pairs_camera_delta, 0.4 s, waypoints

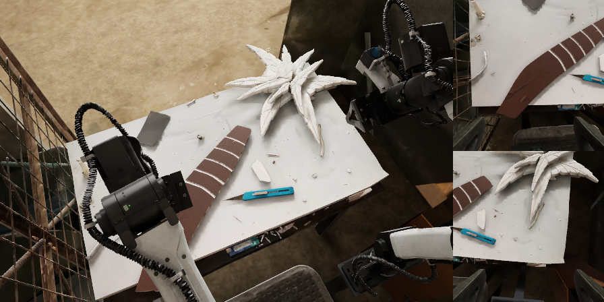R 312 -88 731, -21 11 97, 89 -38 23, 94. L -144 96 637, -13 11 99, 93 -33 16, 94. Camera 873, 0 -50 -87

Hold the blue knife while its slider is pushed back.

R: position x=-28 y=+33 z=+27 rotation rx=+5.4 ry=-11.0 rz=-12.1 | L: position x=+48 y=+2 z=+67 rotation rx=+6.6 ry=-1.1 rz=+8.4
